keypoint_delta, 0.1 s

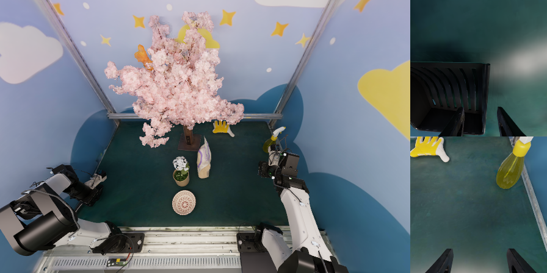R 309 648 345, 6 72 69, 100 0 -8, 65. L -549 767 226, -9 99 6, 94 10 -32, 40. Camera 805, 1 78 63, 100 -1 0

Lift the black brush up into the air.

R500500500495501500504500500 L500510503495500504504501503
